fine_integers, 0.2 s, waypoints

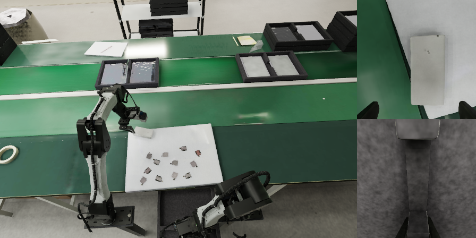R -47 -117 -66, 1 -3 -100, 100 0 1, 18. L 433 185 80, -8 -38 -92, -96 28 -3, 90. Camera -149 -43 958, 57 0 -82, -4 -100 -3
-4746,-11673,-6647,22071,22022,-197,1792,43338,18536,7981,16760,-22597,3790,8974

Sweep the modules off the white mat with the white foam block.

-4676,-11761,-6937,22040,22147,-89,0,42382,18019,7335,16456,-22141,3466,8928
